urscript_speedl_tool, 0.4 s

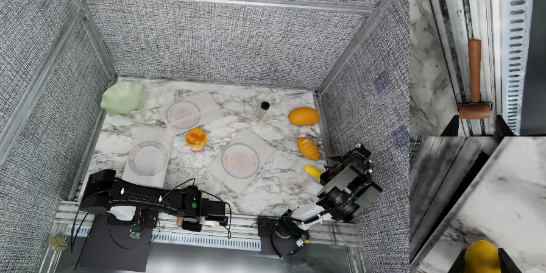R 555 952 308, 3 100 6, -86 6 -51, 31. L -15 885 138, 3 100 -1, -18 0 -98, 37. Camera 983, 2 87 48, 100 -2 0

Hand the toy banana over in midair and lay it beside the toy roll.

speedl(in_tool([-0.003, -0.002, -0.004, 0.00, -0.01, -0.01]), a=5) # right
rq_move(255) # right
speedl(in_tool([0.000, 0.000, 0.000, 0.00, 0.00, 0.00]), a=5) # left
rq_move(157) # left
